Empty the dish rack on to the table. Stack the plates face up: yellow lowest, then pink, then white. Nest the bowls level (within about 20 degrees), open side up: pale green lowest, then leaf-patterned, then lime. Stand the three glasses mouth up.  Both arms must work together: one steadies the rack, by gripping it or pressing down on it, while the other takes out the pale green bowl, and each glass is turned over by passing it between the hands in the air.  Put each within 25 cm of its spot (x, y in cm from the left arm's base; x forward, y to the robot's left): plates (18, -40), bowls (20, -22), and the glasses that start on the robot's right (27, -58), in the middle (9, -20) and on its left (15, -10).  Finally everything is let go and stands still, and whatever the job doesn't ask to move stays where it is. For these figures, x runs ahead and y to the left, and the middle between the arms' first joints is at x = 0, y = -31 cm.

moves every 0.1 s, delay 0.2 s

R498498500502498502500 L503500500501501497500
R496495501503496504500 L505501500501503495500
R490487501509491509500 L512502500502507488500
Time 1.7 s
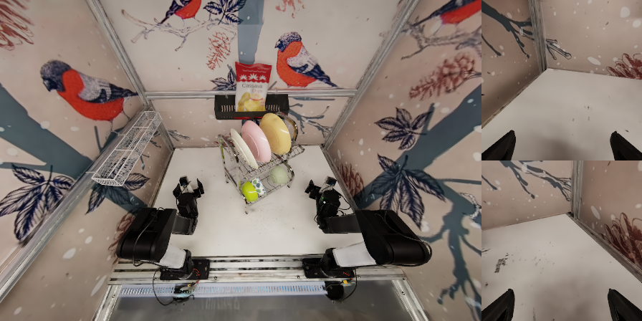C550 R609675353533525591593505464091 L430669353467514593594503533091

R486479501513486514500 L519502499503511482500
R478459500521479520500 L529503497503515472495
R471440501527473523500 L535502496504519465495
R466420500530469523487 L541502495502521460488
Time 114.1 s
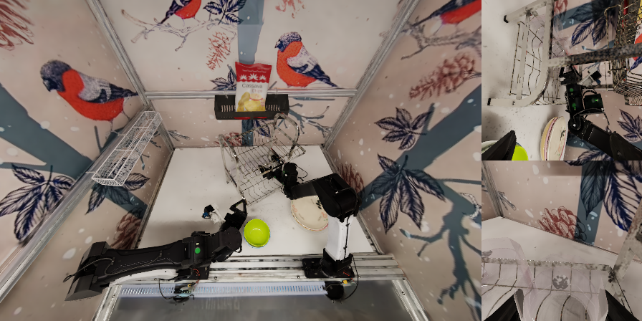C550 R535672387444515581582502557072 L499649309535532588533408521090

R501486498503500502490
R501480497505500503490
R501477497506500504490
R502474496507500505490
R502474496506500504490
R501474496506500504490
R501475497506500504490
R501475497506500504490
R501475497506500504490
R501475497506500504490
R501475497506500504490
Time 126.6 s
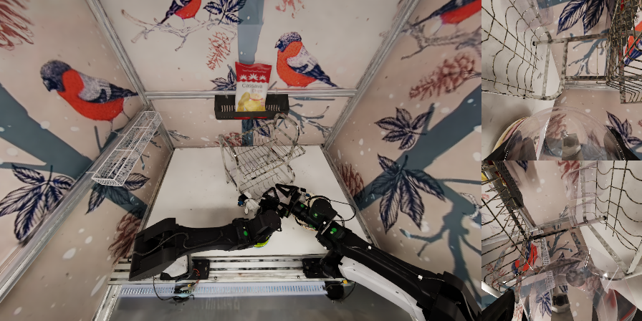C550 R539646326429512570490596474090 L533646324536523590515403519079

R545512522505502491500 L497500494503501507490
R533507521513497484500 L497502486506504517490
R524507521518494478500 L500501478509508524490
R517503520525490474500 L507499473510514530490
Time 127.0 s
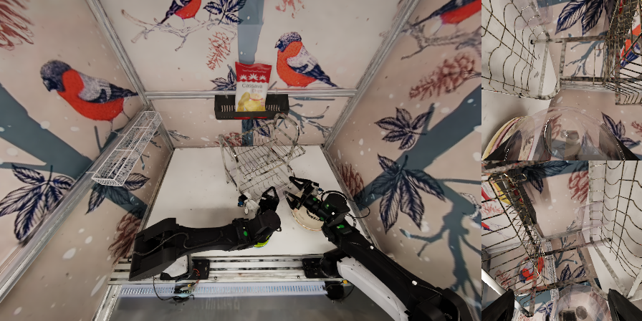C550 R556645336435507576492598484090 L532648323536523590518403518079

R516494519531488472500 L511498473510518533490
R519492515535486471500 L515500477509523534490
R522492512537484471500 L521502478507527534490
R520496509535485473500 L527502477505532533490
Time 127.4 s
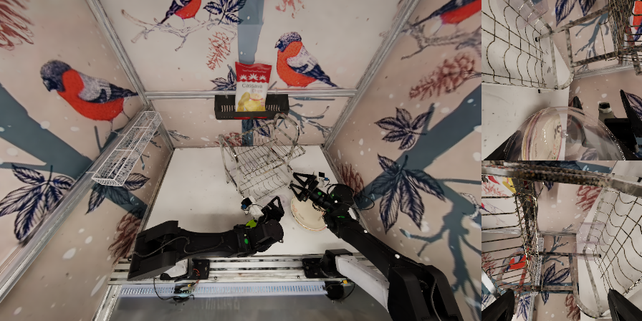C550 R563643343428502569519597516090 L536654314543532585553416505079

R517500507532485475500 L532501476503535532490
R510504504524489481500 L535502475502537531490
R508506503516492486500 L534507474501538531490
R505510503507497492500 L530512474501539532490
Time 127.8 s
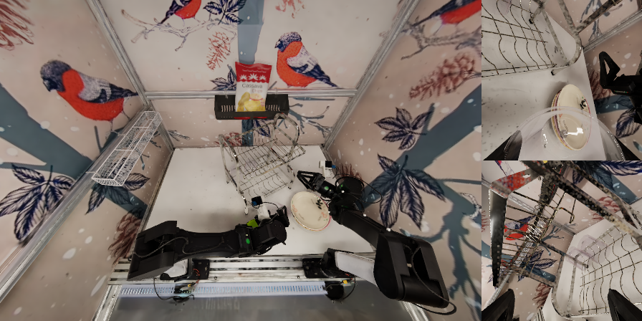C550 R567640346419497559533581549090 L543657308553544572573433487079

R506511504500500496500 L526513473502540532490
R507514506495503499500 L522510475503541530490
R508515508492504500500 L519507476504541528490
R509515509491505501500 L517505476506542526490
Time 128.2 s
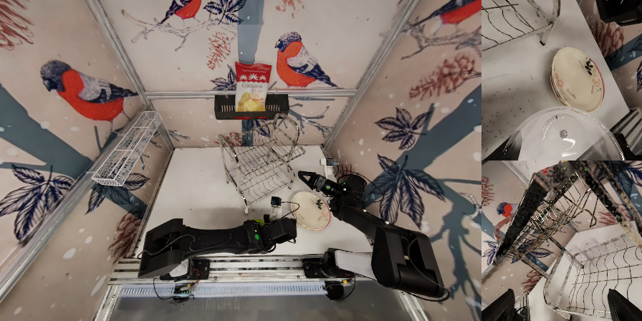C550 R566638344415496552535571562090 L551664301559563551581457459079

R509515510491505501500 L515504477507543524490
R508515509490505502500 L513505478509542522490
R506514507490504502500 L511506480510541520490
R504511505492503502500 L511513483512538518490
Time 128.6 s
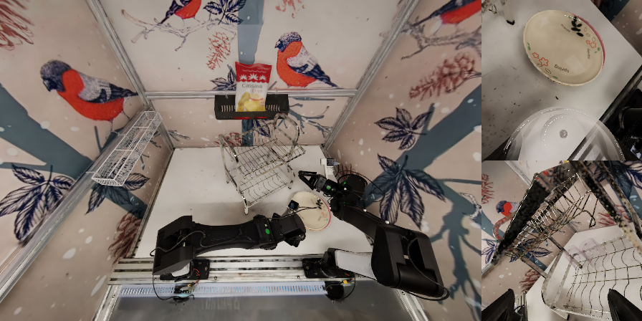C550 R568640345416497554536571560090 L556669294556577530565481426079

R502508503494502501500 L511520485512536516490
R501505502496501501500 L508523489510527510490
R500502501 L506523493506519506490
L505516495504512501490
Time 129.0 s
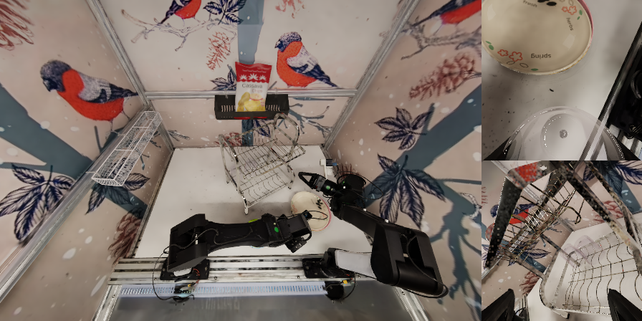C550 R569642346417500556537575555090 L558679291550584522544498410079

L506515496502508499490
L506509497501506498490
L507503497501505498490
L505501497501505498490
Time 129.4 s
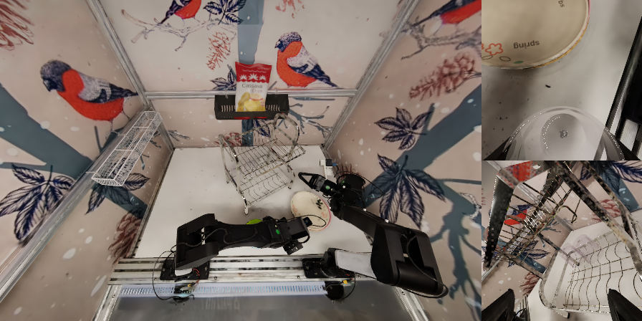C550 R569642346417500556537576554090 L558684291550584521539500408079

L503502497500505499490
L501502497500504500490
L500502496500504501490
L500502496500504501514
